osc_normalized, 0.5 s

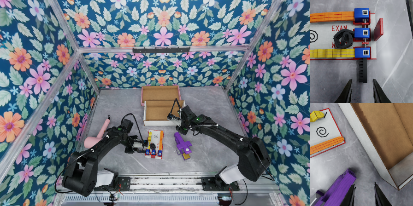R 308 -92 119, 39 25 -89, 84 -49 23, 31. L 184 162 59, -7 -48 -87, -99 13 0, 31. Camera -107 50 910, 61 1 -79, 0 -100 -2

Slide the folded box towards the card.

[0.230, -0.165, -0.046, 0.065, 0.190, -0.526, 0.33, -0.002, 0.005, -0.014, 0.013, 0.008, 0.000, 0.33]
